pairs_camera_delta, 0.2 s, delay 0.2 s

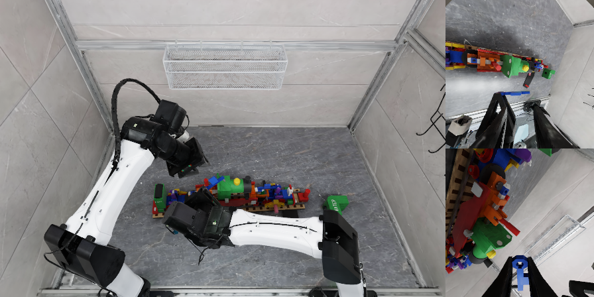R -55 133 768, -5 -41 91, -62 -71 -35, 22. L -62 53 719, 50 37 79, 81 -53 -26, 39. Camera 888, 1 -64 -77

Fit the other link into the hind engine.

R: position x=-3 y=-18 z=+0 rotation rx=+4.2 ry=-0.4 rz=+2.5 grip=-10 | L: rotation rx=+0.0 ry=+0.0 rz=+0.1 grip=+1
